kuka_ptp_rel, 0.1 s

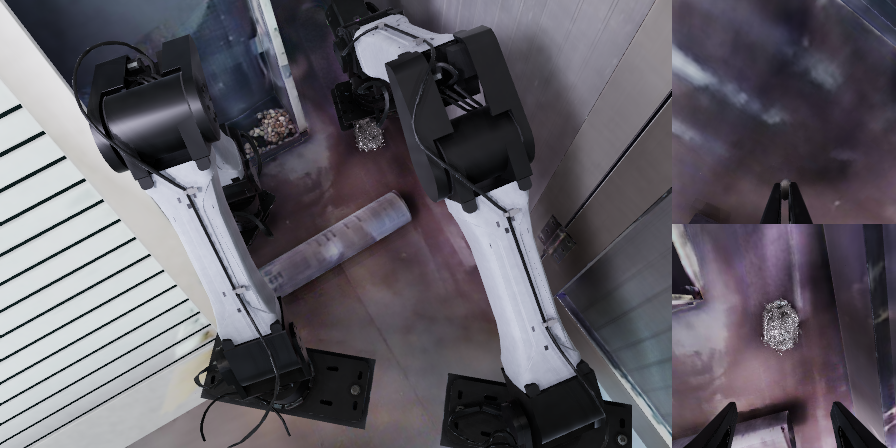R joints 32 145 107 -41 2 7, 436 117 130, 18 7 -98, 41 -91 1, 69. L joints 28 129 41 7 -8 -44, 243 308 42, 5 19 -98, 96 -30 0, 7. Camera -46 1 912, 34 17 -93, 18 -98 -11

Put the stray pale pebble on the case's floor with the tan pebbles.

R: GRIP(69.7)
L: PTP_REL {A1 -0.18, A2 1.18, A3 1.80, A4 1.89, A5 -4.23, A6 -2.66}
L: GRIP(1.9)
